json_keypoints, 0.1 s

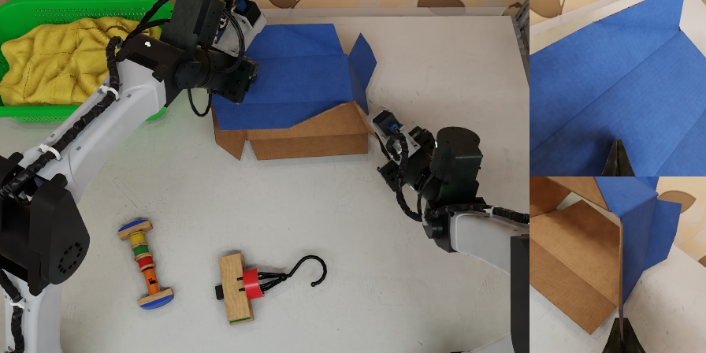R 417 -229 75, 80 39 -45, 56 -76 33, 3. L 493 1 148, 40 -53 -75, -61 -77 22, 0. Camera 14 -27 834, 40 1 -92, 0 -100 -1
{"right": {"points": [320.2, -275.0, 129.7, 410.3, -220.0, 71.5, 422.8, -237.2, 78.9]}, "left": {"points": [444.9, 64.1, 238.1, 486.8, -6.9, 150.3, 498.9, 8.4, 146.0]}}

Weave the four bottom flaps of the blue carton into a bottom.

{"right": {"points": [308.5, -270.3, 113.8, 399.2, -203.6, 71.0, 410.1, -220.2, 72.9]}, "left": {"points": [446.5, 55.1, 243.8, 484.9, -14.9, 153.6, 497.2, 0.3, 149.3]}}
